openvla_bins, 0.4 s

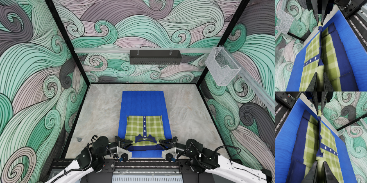R 137 306 708, -88 -10 46, 2 -99 -17, 11. L -41 306 709, 90 -6 44, -1 99 17, 11. Camera 899, 0 -65 -76

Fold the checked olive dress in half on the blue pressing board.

128 127 127 128 127 128 0 129 128 127 128 129 127 2
